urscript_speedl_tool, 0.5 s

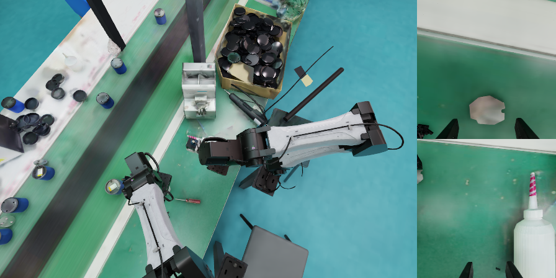R -6 662 153, -43 89 15, 32 0 95, 33. L -183 745 54, -5 100 1, 23 0 97, 57. Camera 778, -2 95 32, 100 2 0

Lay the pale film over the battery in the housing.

speedl(in_tool([0.001, 0.001, 0.002, -0.01, 0.00, 0.01]), a=5) # right
rq_move(164) # right
speedl(in_tool([-0.001, 0.000, 0.001, -0.01, -0.01, -0.01]), a=5) # left
rq_move(103) # left
